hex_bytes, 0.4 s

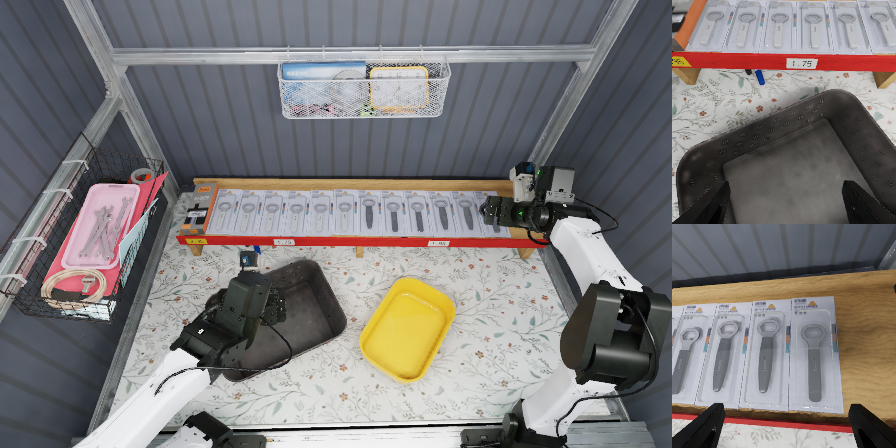R 402 705 598, -11 71 69, 99 15 1, 88. L -172 723 384, -1 65 76, 100 0 1, 83. Camera 902, -1 78 62, 100 1 0

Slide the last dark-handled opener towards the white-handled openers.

7127606DA7AC8057870BB80080080080080080018D
